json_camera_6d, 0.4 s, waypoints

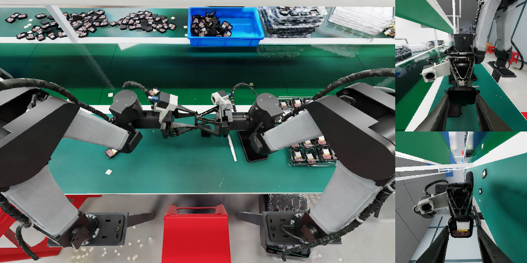R 7 -30 491, -100 1 0, 0 46 89, 47. L -14 -34 488, 100 2 2, 0 90 -44, 44. Camera 562, 1 -42 -91
{"right": {"position": [0.007, -0.030, 0.491], "rotation": [-0.006, -0.890, 0.455, 0.000, 0.455, 0.890], "gripper": 0.047}, "left": {"position": [-0.014, -0.034, 0.488], "rotation": [0.029, -0.441, -0.897, -0.005, 0.898, -0.441], "gripper": 0.044}}

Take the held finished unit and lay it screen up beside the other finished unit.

{"right": {"position": [0.072, -0.023, 0.490], "rotation": [0.173, -0.906, 0.385, 0.108, 0.406, 0.907], "gripper": 0.048}, "left": {"position": [-0.016, -0.031, 0.498], "rotation": [0.186, -0.435, -0.881, -0.001, 0.897, -0.443], "gripper": 0.000}}
